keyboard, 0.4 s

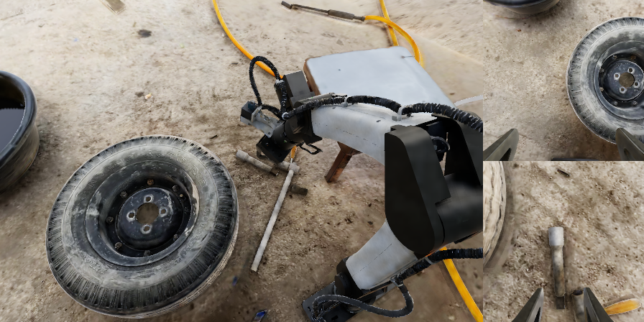R 56 590 403, -39 89 26, 57 1 82, 40. L -358 351 72, -24 88 41, 86 0 51, 94. Camera 668, -1 85 53, 100 1 0

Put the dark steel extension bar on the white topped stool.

R> f1 x1
